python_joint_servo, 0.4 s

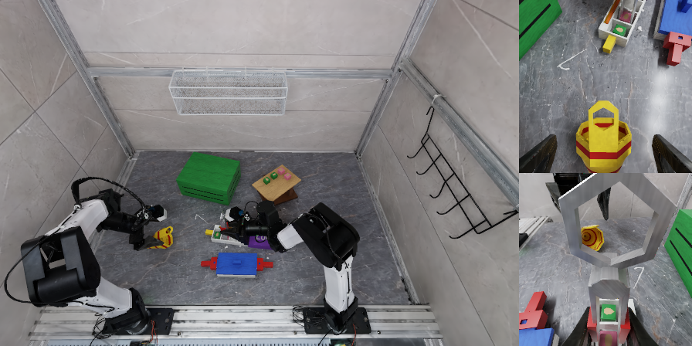R joints 39 112 41 50 -43 -14, 278 57 82, 12 96 -26, 99 -13 0, 27. L joints 20 88 55 -62 39 97, 261 285 95, 17 -62 -77, -97 -26 0, 88. Camera -138 -54 877, 65 -1 -76, -1 -100 1
right.servo_j([0.672, 1.947, 0.710, 0.879, -0.749, -0.240])
right.gripper.move(0.027)
left.servo_j([0.348, 1.532, 0.954, -1.075, 0.688, 1.688])
left.gripper.move(0.088)

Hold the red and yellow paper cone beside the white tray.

right.servo_j([0.672, 1.947, 0.710, 0.880, -0.749, -0.240])
right.gripper.move(0.042)
